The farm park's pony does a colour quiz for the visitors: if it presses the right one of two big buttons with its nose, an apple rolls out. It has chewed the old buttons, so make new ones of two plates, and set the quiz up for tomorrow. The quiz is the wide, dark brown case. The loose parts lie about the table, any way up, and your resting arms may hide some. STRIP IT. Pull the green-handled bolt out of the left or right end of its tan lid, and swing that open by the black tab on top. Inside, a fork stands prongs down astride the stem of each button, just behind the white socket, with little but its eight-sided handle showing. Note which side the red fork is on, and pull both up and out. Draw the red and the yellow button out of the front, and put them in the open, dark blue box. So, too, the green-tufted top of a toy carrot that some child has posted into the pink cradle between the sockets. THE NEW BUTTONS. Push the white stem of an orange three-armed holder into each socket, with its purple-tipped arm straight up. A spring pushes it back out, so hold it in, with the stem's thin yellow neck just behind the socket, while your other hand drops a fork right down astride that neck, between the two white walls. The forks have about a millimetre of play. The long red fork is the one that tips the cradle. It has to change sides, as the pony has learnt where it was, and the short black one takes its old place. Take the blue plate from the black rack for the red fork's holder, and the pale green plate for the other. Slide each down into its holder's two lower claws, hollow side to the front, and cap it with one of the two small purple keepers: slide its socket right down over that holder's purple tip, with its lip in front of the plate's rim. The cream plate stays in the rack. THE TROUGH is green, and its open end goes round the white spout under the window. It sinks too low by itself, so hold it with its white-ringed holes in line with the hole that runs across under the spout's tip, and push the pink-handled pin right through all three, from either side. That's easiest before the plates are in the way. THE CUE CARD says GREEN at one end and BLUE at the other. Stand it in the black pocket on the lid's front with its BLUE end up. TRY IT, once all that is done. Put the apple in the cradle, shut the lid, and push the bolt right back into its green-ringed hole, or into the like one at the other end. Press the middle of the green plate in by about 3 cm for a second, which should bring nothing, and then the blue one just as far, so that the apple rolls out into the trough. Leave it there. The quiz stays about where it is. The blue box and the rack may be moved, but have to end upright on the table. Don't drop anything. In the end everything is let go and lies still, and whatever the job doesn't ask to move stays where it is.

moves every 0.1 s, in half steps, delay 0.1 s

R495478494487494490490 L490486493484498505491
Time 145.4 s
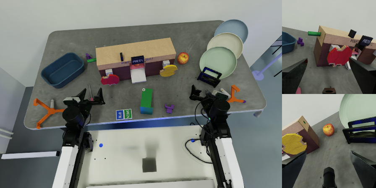C562 R576676354488527596588547498088 L442666349519512597595472485088

R489458489475488483490 L481470485468498508491
R484444485469484478485 L479462481459500514485
R483452482465484476489 L480472480456502514490
R486456482464486475485 L481476478453502515485
R489458481464486475489 L481474478453500515490
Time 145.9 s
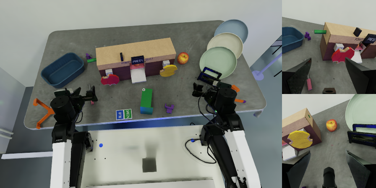C562 R572663351484549586595533499066 L436657345514541590597477496067

R490458480464486475485 L481474475455500516485
R490456477464486475489 L477474475455500516489
R490456477464486475485 L474472475455498516485
R491456478464486475490 L474472475453498515490
R493456477464488475485 L473472472453498515485
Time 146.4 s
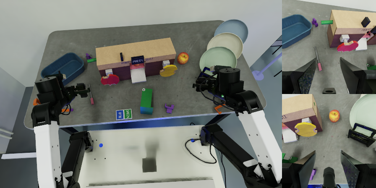C562 R568650348485572567599515506044 L431648340507570571599486503044

R494454475464488475489 L473472472453498515489
R494454475464488475484 L475470471455498516485
R494456475462486474489 L473470469455498516490
R499478482473492482494 L483484477470500510494
R505498486487498490500 L494500485485502503500
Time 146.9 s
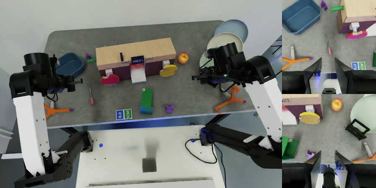C562 R565638344493589546599500515024 L425640335498589546600498508025

R507504490 L499504492494502501500
R504500498
hold
hold
hold
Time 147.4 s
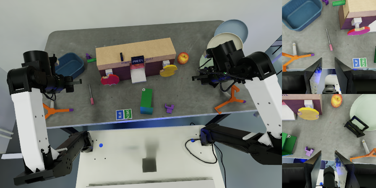C562 R566639343494589545599499515024 L425641334498589545600498507025

hold
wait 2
R473514499495488496507
R445526496492474494507
R447526497491476496500
R446526499494476495508
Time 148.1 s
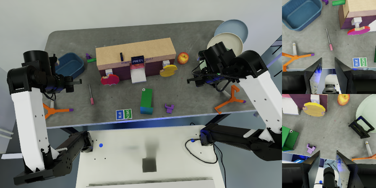C562 R559642342493592540596496527030 L425641334498590544600499507025

R437528497492474494508
R438526498492476494505
R440528499495476494509
R435530496495474494509
R438528495495474494505
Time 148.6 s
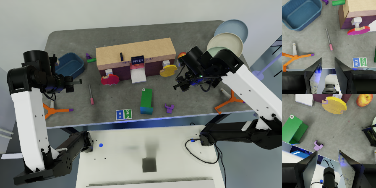C562 R544649341490594532588493546044 L425641334498590544600499507025

R438528495493474492509
R435530493493470492509
R435530493493472492506
R432528491494472495509
R430530489494470495508
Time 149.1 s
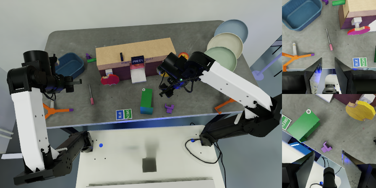C562 R530656339491596525576490564056 L425641334498590544600499507025

R432530491494470495505
R432532491495470494509
R430532489493470492509
R431532488493472492506
R433534486492472494507
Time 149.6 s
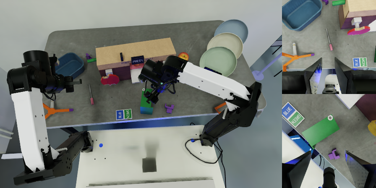C562 R514664337492598518559490580068 L425641334498590544600499507025

R431536485492470494506
R433536486492470494500
R434538485494468495500
R434538485494468495500
R434538485493470492500
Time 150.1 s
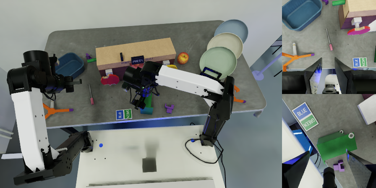C562 R498672334494599513539491592074 L425641334498590544600499507025

R434542485493470492500
R438544483493468492500
R442544481490468493500
R442546481490468493500
R446546481492470491500
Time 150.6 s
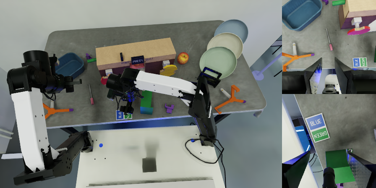C562 R483681331496600508517493598074 L425641334498590544600499507025

R453544482493472492500
R471532485495480494500
R479528489494482495500
R480528490494484495500
R483530489494484495500
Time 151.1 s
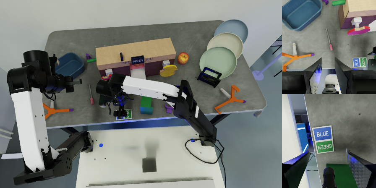C562 R474687329498600505501495600074 L425641334498590544600499507025

R487526487494486495500
R489520489494488495500
R490520490494490495500
R493522490494490495500
R493520490494490495500
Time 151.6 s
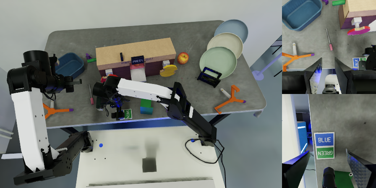C562 R471691328499600504493496600074 L425641334498590544600499507025

R492520491495490496500
R496516492495494496500
R500512493495496496500
R502510494
R503510492
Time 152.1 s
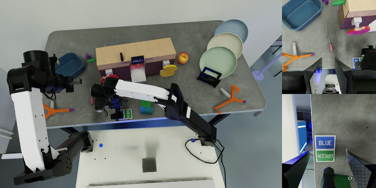C562 R469692328500600503490497599074 L425641334498590544600499507025

R503512492
R502512494
R502508494
R502504497
hold
